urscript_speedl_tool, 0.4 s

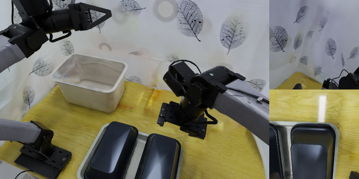R 134 488 319, -8 97 22, 94 15 -31, 91. L -79 202 508, 98 -10 14, 9 -39 -91, 35. Camera 692, 0 70 71, 100 0 0

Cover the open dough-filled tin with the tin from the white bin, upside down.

halt
